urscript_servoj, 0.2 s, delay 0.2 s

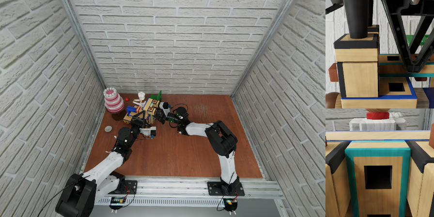R joints 38 121 71 53 -35 2, 397 122 199, 30 95 4, 95 -30 -1, 31. L joints -20 60 21 40 2 92, 333 174 235, 92 -39 1, 2 3 -100, 87. Camera -115 67 889, 62 0 -79, 1 -100 1
servoj([0.6610, 2.1040, 1.2393, 0.9262, -0.6042, 0.0317]) # right
rq_move(171) # right
servoj([-0.3570, 1.0405, 0.3625, 0.6952, 0.0425, 1.6120]) # left
rq_move(17) # left

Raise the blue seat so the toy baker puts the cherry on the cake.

servoj([0.6747, 2.0792, 1.1960, 0.9442, -0.5131, 0.0261]) # right
rq_move(255) # right
rq_move(15) # left
